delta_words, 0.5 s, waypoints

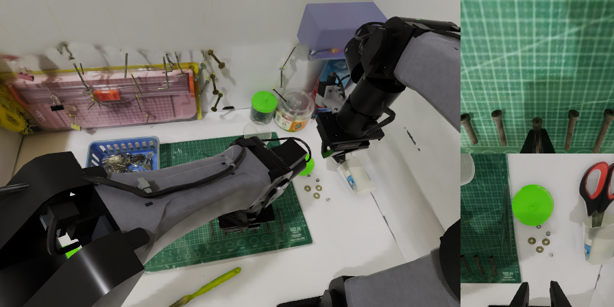R 231 428 272, 0 100 0, 99 0 17, 21. L 55 538 158, 0 100 0, 99 0 17, 5. Camera 558, 5 85 52, 100 -6 0

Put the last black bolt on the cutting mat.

R right 0 open 1 L down 1 away 1 tipaway 0 open 17
